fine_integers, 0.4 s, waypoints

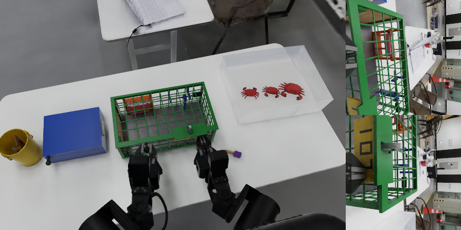R 439 -106 93, 96 -5 -26, -5 -100 0, 3. L 431 71 140, 90 -21 -37, -23 -97 0, 18. Camera 153 62 863, 46 -11 -88, -24 -97 0
43907,-10580,9313,24704,-617,18946,343,43110,7109,13959,24818,-2840,16795,1801

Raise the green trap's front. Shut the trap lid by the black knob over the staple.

43910,-10573,9304,24705,-612,18943,296,43182,7197,13502,24876,-2848,16754,4184
